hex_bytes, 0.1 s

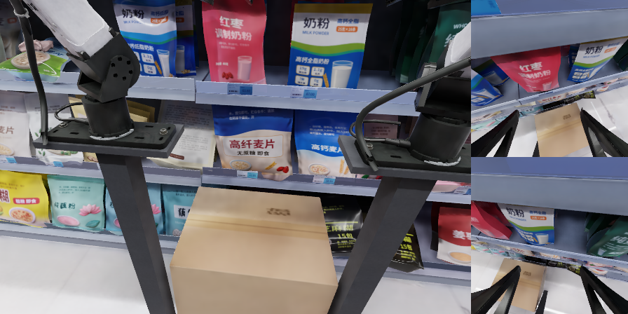R 362 27 621, -7 60 80, 100 3 6, 88. L -12 31 664, 33 60 73, 92 -5 -38, 88. Camera 282, 1 56 83, 100 -1 0

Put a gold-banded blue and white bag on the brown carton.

7567FA89087187E7E80DE7A08F58B279C8978430DF
